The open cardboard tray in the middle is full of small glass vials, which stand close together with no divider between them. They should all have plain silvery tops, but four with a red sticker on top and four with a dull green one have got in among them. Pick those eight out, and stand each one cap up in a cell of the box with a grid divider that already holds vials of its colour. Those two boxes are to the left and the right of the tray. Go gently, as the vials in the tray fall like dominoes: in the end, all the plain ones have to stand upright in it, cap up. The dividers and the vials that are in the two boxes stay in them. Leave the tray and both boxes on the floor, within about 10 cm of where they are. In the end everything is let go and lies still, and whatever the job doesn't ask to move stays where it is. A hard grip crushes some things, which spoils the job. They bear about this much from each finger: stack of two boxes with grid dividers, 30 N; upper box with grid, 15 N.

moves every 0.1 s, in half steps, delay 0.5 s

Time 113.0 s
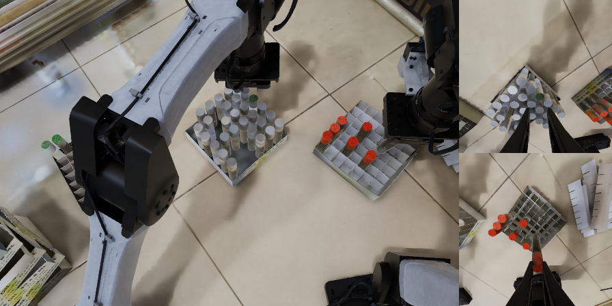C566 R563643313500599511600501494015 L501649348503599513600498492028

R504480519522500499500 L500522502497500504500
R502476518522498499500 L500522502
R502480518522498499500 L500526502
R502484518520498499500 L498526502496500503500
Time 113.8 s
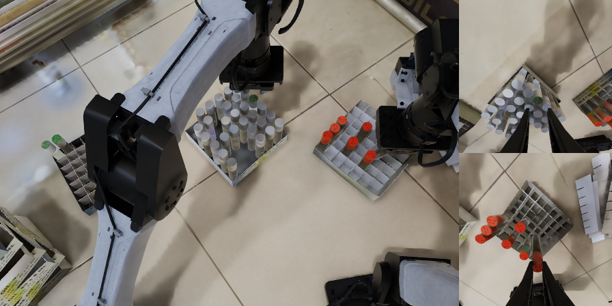C566 R563649313500599514600501494015 L501652348501599510600500492028

R503482521518500498500 L500510502
R503482521518500498500 L500510502
R503482521518500498500 L500508502
R503482521518500498500 L500506502
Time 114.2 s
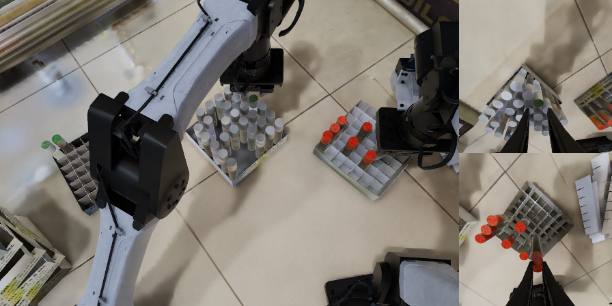C566 R563649313500599515600501494015 L501653347500600509600501492028

R503482521518500498500
R503482521518500498500
R503482521518500498500
R503482521518500498500
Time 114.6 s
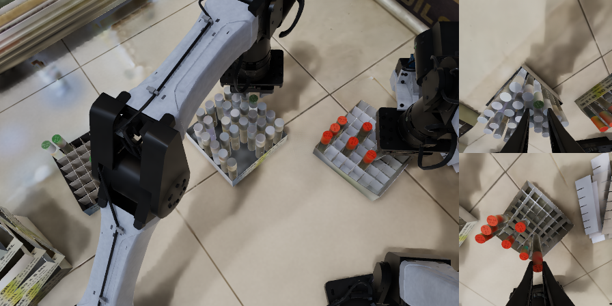C566 R563649313500599515600501495015 L501655347499600508600501492028

R503482521518500498500
R503482521518500498500
R503482521516500498500
R503482521518500498500
R503474521518500498500
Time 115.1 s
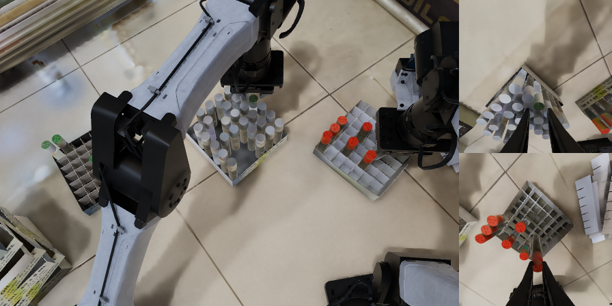C566 R563649313500599515600501495015 L501655348499600509600501492028

R503466521518500498500
R505460523519500496500
R507454525521500497500
R507458525521500497500
R507460525521500497500
R507468523521500497500
R507474523521500497500
R505474521521500497500
R506478517519500496500
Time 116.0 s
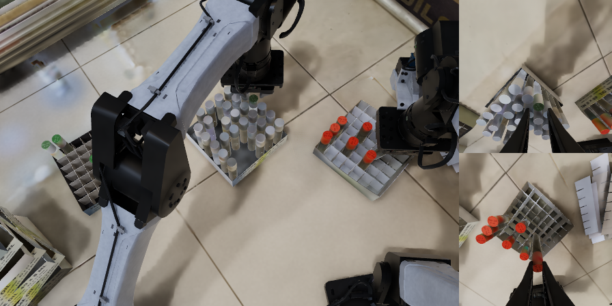C566 R563649314500599515600501495015 L501655348499600509600501492028

R506480517517500496500
R504482515517500496500
R504482517518500498500
R504482517516500498500
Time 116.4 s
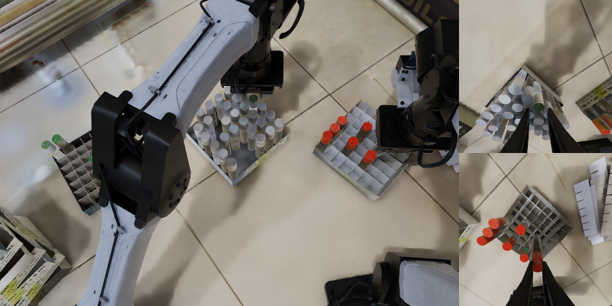C566 R563649315500599517600501494015 L501655348499600509600501492028

R504482517516500498500
R506482517517500496500
R506482517517500496500
R506482517517500496500
R504482517514500498500
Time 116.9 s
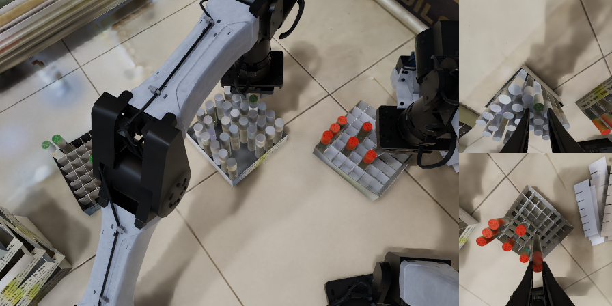C566 R563649314500599517600501494015 L501655348499600509600501492028

R502484512512500498500
R503484506508500499500
R502486500
R503492496
R501496496
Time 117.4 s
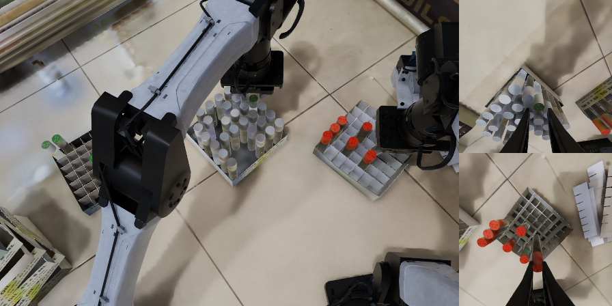C566 R563649316500598521600501494015 L501655348499600509600501492028

R499496496
R499496496
R498496498
hold
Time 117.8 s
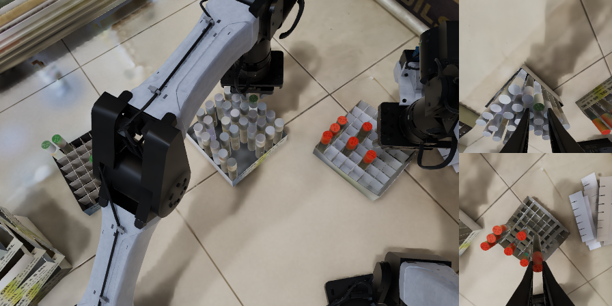C566 R564648317501597525600501494015 L501655348499600509600501492028

hold
R500496502
R500496502
hold
hold
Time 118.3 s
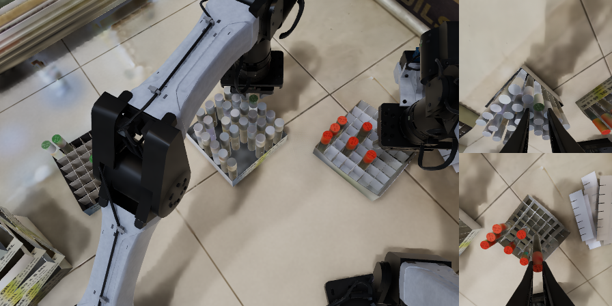C566 R564648316500597524600501494015 L501655348499600509600501492028

hold
R502502502
R504504501 L502500498
R504508501 L502502498498500502500
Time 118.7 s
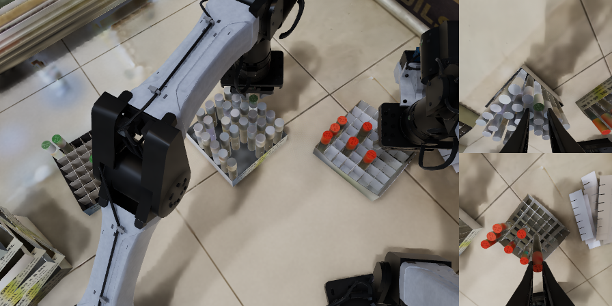C566 R564647316501597524600501494015 L501655347499600508600501492028

R502510500 L502504498
R502512498 L502504498
R501514496 L502506500
R501514492 L502508500
R500516486 L502512500
R500518484 L502514500
R500518486 L502514500498500502500
R501522490 L502514500
R501524492 L502514502498500502500
